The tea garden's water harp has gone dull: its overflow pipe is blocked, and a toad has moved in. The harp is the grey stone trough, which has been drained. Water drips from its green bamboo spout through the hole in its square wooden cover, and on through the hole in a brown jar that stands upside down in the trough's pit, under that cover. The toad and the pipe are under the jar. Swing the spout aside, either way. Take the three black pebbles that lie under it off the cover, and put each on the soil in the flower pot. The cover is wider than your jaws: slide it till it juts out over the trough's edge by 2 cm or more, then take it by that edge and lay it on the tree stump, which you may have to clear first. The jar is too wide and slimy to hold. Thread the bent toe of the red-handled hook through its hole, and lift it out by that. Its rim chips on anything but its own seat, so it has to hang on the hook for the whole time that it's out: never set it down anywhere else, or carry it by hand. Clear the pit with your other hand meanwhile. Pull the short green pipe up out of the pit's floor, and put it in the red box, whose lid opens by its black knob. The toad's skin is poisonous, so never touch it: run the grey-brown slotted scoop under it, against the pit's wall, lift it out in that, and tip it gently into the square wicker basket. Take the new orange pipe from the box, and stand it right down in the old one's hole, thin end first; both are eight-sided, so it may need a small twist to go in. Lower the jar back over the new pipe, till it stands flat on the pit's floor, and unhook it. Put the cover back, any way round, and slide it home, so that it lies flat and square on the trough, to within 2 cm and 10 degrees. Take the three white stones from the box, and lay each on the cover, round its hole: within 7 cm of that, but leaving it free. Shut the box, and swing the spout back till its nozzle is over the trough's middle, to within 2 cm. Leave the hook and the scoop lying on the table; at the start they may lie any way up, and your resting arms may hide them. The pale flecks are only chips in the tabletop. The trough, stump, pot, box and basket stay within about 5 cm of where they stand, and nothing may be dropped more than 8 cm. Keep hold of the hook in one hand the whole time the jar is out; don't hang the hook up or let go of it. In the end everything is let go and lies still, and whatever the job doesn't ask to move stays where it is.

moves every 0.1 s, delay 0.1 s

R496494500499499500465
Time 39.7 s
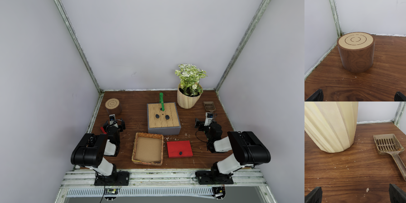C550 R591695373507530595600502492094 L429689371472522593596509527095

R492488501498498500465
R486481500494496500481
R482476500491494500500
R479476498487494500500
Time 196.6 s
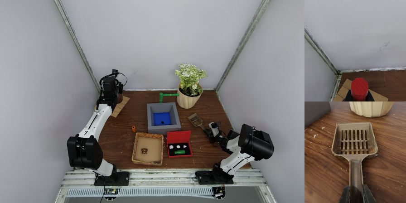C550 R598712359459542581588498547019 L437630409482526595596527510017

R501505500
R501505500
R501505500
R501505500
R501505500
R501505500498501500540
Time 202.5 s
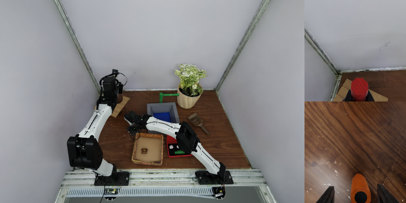C550 R463703356466588534569499573061 L437630409482526595596527510017

R501499506
R501499506
R501499506
R501500506
R501500506
R500499506
R500499505
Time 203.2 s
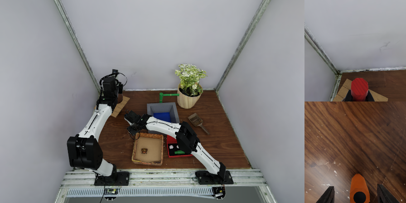C550 R463703357467588534569498572061 L437630409482526595596527510017

R500499505
R501500504
R501500504
R501500504
R500500504
R501500504
R500500504
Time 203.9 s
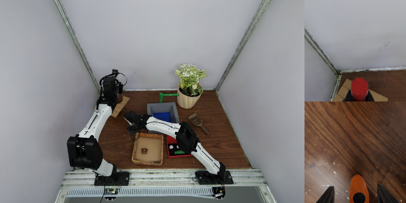C550 R463703357467588535569497572061 L437630409482526595596527510017

R500499504
R500499503
R500499503
R500499503
R500499503
R500499503
R500500503
R500500503
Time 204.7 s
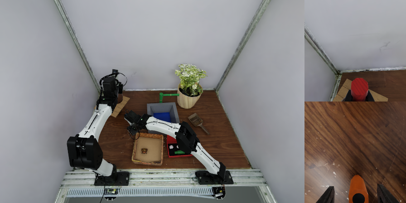C550 R463703357467587535569497572061 L437630409482526595596527510017

R501500502
hold
hold
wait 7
R499500500500499501460
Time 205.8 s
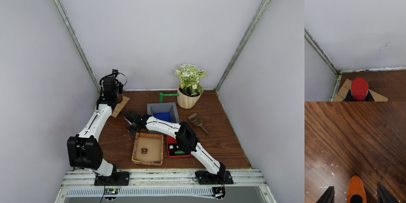C550 R463703358467587536570496571061 L437630409482526595596527510017

R499500500500499501460
R499500500500499500466
R499500500500499500487
R499500500500500501488
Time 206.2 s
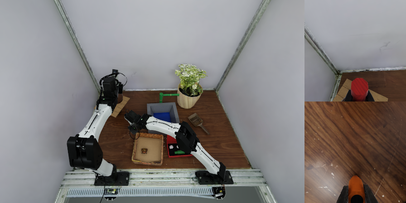C550 R463703358468587536570496571022 L437630409482526595596527510017

R499500500500500501488
hold
R499486499501499503490
R498473499503498505490
R503452498505493506490
R509431497506489508490
R519410497508481508490
R527398498510476507490
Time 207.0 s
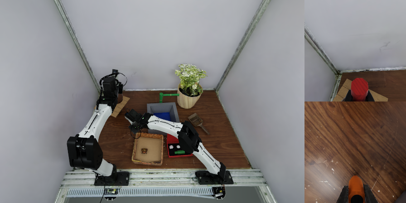C550 R465696358465586536567496574022 L437630409482526595596527510017

R542406497509468503490
R553422494508463498490
R567449494505458493490
R575468494503454491490
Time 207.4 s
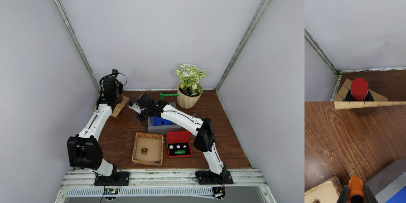C550 R481667364452581533544490589022 L437630409482526595596527510017

R574486501504453492490
R569496507505453495490
R561515507507461500490
R555530505508468504490
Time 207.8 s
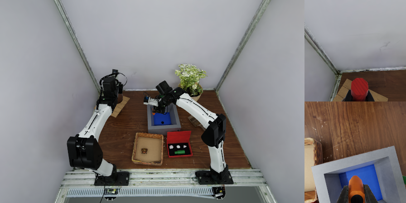C550 R507667374450585519511485598022 L437630409482526595596527510017

R538542494499479502490
R519537493494488501490
R500522495495492502490
R492525491492493501490
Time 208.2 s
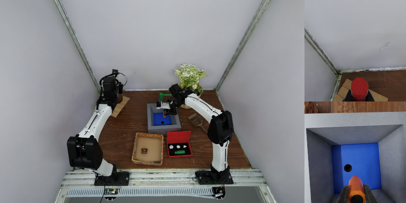C550 R521680376452587510500489599022 L437630409482526595596527510017

R493523490492495500490
R494517490493495501490
R494506490495496502490
R494500490496496503490
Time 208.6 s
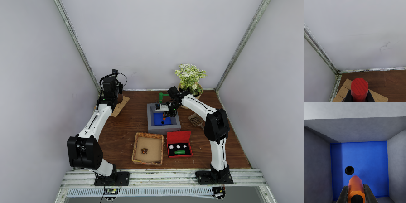C550 R520687376454589505498494600022 L437630409482526595596527510017

R494499490496496503490
R494498490497496503490
R493498491497496503490
R494498491497497503490
R494498491497497503490
R494498491497497503490
R494498491497496503490
R494498491497496503490
R494498492497497503490
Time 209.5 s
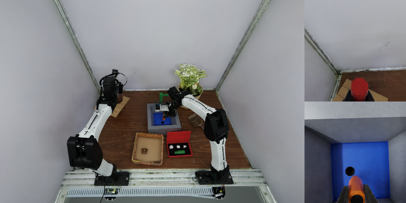C550 R520687375454588503498495600022 L437630409482526595596527510017

R495498492498497502490
R495498493498497502490
R495498493498498502490
R495498493498498502490
R495498493498497502490
R495498493498497502490
R495498493498498502490
R495498493498498502490
R495498493498498502490
R495498493498498502490
R494501492498497502490
R493504491498497502490
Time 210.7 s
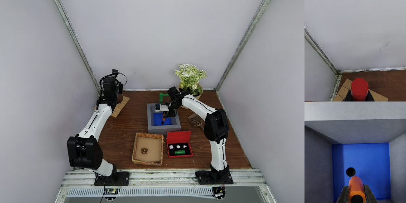C550 R520687375453588503497495600022 L437630409482526595596527510017

R494508492498497502490
R497511492498497501490
R498511494
R498509496
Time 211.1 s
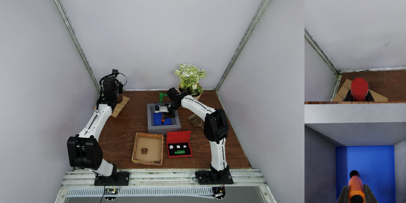C550 R519689373452588500495497600022 L437630409482526595596527510017

R497507497
R498506497
R498506496
R499506496
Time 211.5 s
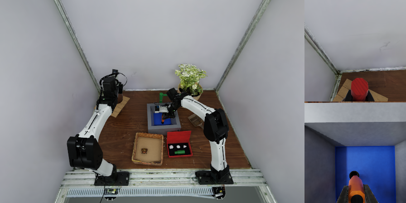C550 R519689373452588501495496600022 L437630409482526595596527510017

R499506496
R499506496
R499506496
R499506496
R499506496
R499506495
R499505496
R499503498
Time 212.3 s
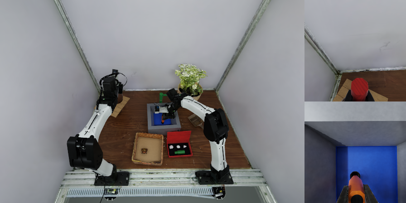C550 R519690373452588500494497600022 L437630409482526595596527510017

R499501499
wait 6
R500505500
R500508502
R500511502
R500512503
